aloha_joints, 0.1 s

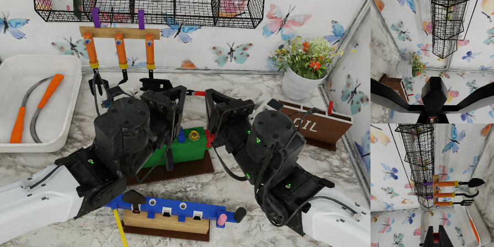R joints 35 76 45 27 12 95, 372 -91 288, 92 38 -6, -8 4 -100, 8. L joints -48 92 62 24 -18 -93, 372 -28 291, 86 -49 -10, 9 -5 100, 12. Camera 1 -4 698, 59 -7 -80, -3 -100 6
[-0.838, 1.604, 1.080, 0.419, -0.310, -1.619, 0.12, 0.606, 1.327, 0.789, 0.464, 0.212, 1.649, 0.09]

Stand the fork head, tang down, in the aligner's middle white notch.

[-0.837, 1.604, 1.080, 0.420, -0.310, -1.619, 0.00, 0.606, 1.327, 0.789, 0.464, 0.212, 1.647, 0.00]
